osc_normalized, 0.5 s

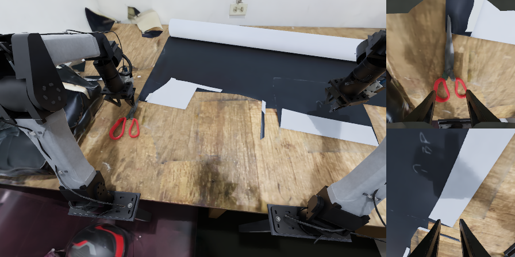R 371 -449 107, 7 -5 -100, -97 -22 -6, 34. L 364 332 77, -4 -2 -100, -1 -100 2, 56. Camera -54 4 553, 55 7 -83, 8 -100 -3

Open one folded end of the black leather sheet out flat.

[0.141, -0.138, -0.257, 0.105, 0.088, -0.445, 0.26, 0.006, -0.002, 0.001, 0.004, -0.005, 0.001, -0.21]
